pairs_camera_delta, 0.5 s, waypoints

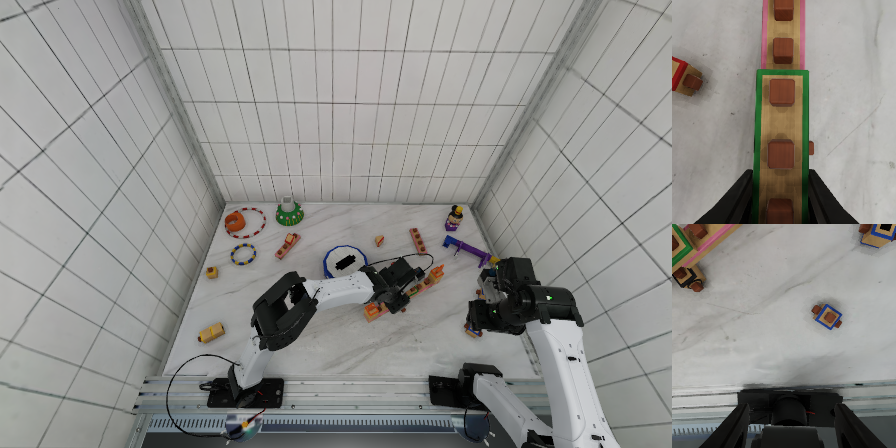R 374 250 699, 1 46 89, 100 8 -5, 55. L 200 234 866, 45 36 82, 48 68 -56, 31. Camera 893, 0 -65 -76

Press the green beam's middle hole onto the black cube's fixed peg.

R: position x=+0 y=+0 z=+0 rotation rx=+0.1 ry=+0.1 rz=+0.0 grip=+1 | L: position x=-5 y=+13 z=+10 rotation rx=-1.1 ry=-1.3 rz=+0.5 grip=-31
